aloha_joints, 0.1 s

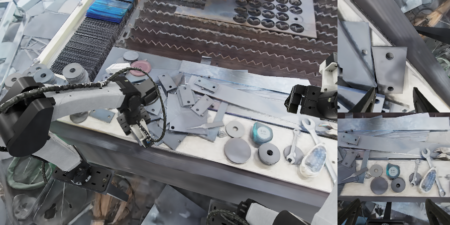R joints -13 78 98 -83 -7 -12, 280 -324 304, 46 1 -89, 1 -100 0, 93. L joints -34 89 53 -54 0 98, 205 145 44, -2 1 -100, -75 66 2, 55. Camera -60 -54 753, 45 13 -88, 27 -96 0
[-0.585, 1.562, 0.920, -0.947, 0.000, 1.715, 0.59, -0.227, 1.361, 1.709, -1.456, -0.114, -0.208, 1.00]

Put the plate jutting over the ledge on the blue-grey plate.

[-0.608, 1.594, 0.909, -0.906, 0.004, 1.698, 0.57, -0.227, 1.361, 1.709, -1.456, -0.114, -0.208, 1.00]
